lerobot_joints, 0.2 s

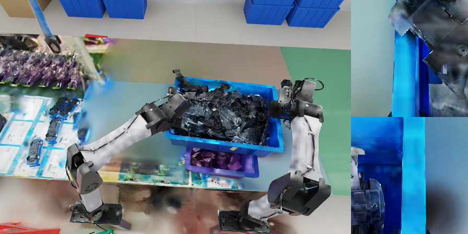R joints -16 91 95 -56 -5 -10, 401 -412 263, 61 -8 -79, -10 -99 2, 19. L joints -49 104 106 -59 -26 -36, 355 19 248, 65 -8 -75, -10 -99 1, 19. Camera -101 -8 934, 55 1 -84, 5 -100 2
{"right_j1.pos": -16.4, "right_j2.pos": 90.6, "right_j3.pos": 94.8, "right_j4.pos": -56.2, "right_j5.pos": -4.7, "right_j6.pos": -9.8, "right_grip.pos": 21, "left_j1.pos": -48.7, "left_j2.pos": 103.9, "left_j3.pos": 106.4, "left_j4.pos": -59.0, "left_j5.pos": -25.7, "left_j6.pos": -36.1, "left_grip.pos": 21}

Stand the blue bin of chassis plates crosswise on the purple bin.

{"right_j1.pos": -20.0, "right_j2.pos": 94.4, "right_j3.pos": 91.8, "right_j4.pos": -50.2, "right_j5.pos": -16.4, "right_j6.pos": -13.4, "right_grip.pos": 0, "left_j1.pos": -51.5, "left_j2.pos": 108.3, "left_j3.pos": 109.0, "left_j4.pos": -58.4, "left_j5.pos": -40.6, "left_j6.pos": -39.6, "left_grip.pos": 0}
